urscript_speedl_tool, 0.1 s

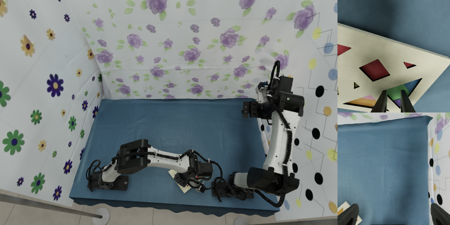R 374 652 432, 3 89 45, 100 1 -8, 94. L 67 946 227, -9 99 5, -60 -1 -80, 18. Camera 967, 0 83 55, 100 0 0

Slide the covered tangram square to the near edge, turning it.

speedl(in_tool([0.000, 0.000, 0.000, 0.00, 0.00, 0.00]), a=5) # right
rq_move(0) # right
speedl(in_tool([0.015, 0.016, -0.001, -0.01, -0.02, 0.14]), a=5) # left
rq_move(208) # left
